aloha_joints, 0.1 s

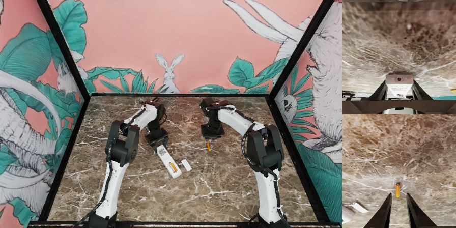R joints 24 127 105 -66 1 16, 405 -133 50, 4 0 -100, 12 -99 1, 30. L joints -24 139 114 -80 17 -51, 366 115 17, -33 -19 -93, 54 -84 -2, 48. Camera -109 61 881, 63 0 -78, 1 -100 0
[-0.426, 2.428, 1.997, -1.388, 0.289, -0.893, 0.53, 0.419, 2.215, 1.837, -1.146, 0.022, 0.281, 0.33]

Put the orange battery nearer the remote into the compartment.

[-0.429, 2.427, 1.975, -1.359, 0.263, -0.882, 0.33, 0.423, 2.218, 1.830, -1.145, 0.027, 0.272, 0.34]
